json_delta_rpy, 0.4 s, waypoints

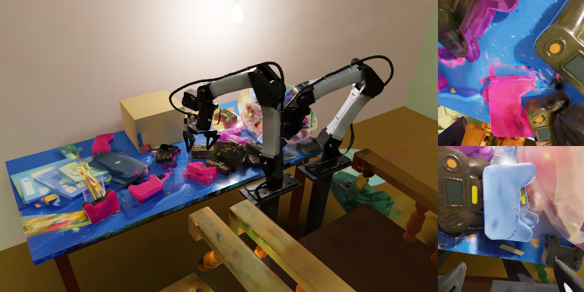R 134 -9 108, 45 -13 -88, 26 -93 27, 92. L 261 318 96, -2 26 -97, 12 -96 -26, 92. Camera -777 828 864, 72 -42 -55, -50 -86 0

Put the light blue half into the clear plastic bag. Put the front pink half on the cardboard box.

{"right": {"position": {"x": 5.8, "y": -1.6, "z": -17.9}, "rotation": {"roll": -0.5, "pitch": -1.3, "yaw": -0.4}}, "left": {"position": {"x": -1.5, "y": 2.8, "z": -19.1}, "rotation": {"roll": 0.4, "pitch": 1.1, "yaw": 0.0}}}
